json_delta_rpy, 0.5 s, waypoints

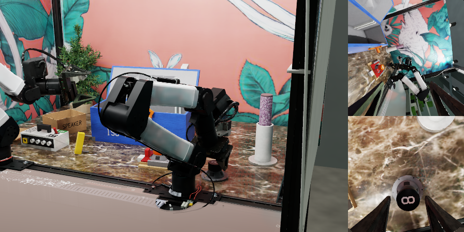R 145 -348 43, 40 -11 -91, -26 -97 0, 68. L 209 98 232, 24 -97 6, -28 -1 96, 91. Camera -973 -642 518, 90 34 -27, 35 -94 0

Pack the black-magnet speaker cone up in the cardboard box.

{"right": {"position": {"x": 7.2, "y": -1.7, "z": -4.2}, "rotation": {"roll": -0.4, "pitch": -0.6, "yaw": -0.7}}, "left": {"position": {"x": -0.1, "y": 0.1, "z": 0.3}, "rotation": {"roll": 0.2, "pitch": 0.2, "yaw": 0.4}, "grip": 1.00}}
